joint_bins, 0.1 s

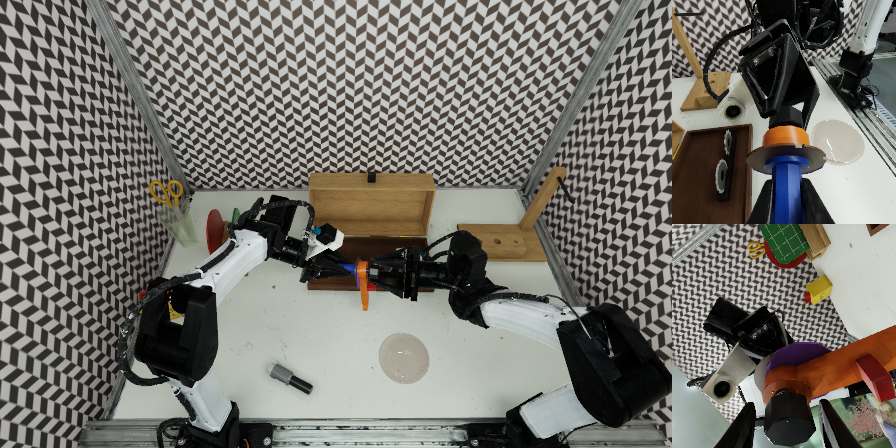R joints 24 87 39 39 -56 112, 291 -20 216, 16 98 -9, -50 0 -86, 44. L joints -17 99 75 -42 69 67, 301 47 211, -16 -93 -33, -99 17 -1, 21. Camera -119 57 879, 63 1 -77, 0 -100 -2

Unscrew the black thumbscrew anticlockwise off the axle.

128 127 128 127 128 127 118 128 128 128 128 128 128 0
